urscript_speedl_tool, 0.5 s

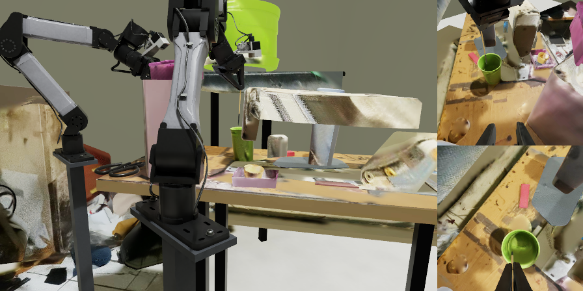R 65 10 952, 49 83 27, 40 7 -91, 3. L -163 -9 982, 83 45 -34, -38 0 -93, 21. Camera 238, 0 20 98, 100 -1 0

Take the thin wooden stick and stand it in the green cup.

speedl(in_tool([-0.066, 0.001, 0.088, 0.00, -0.01, -0.01]), a=5) # right
rq_move(254) # right
speedl(in_tool([-0.002, 0.000, -0.001, 0.00, -0.01, 0.00]), a=5) # left
rq_move(194) # left
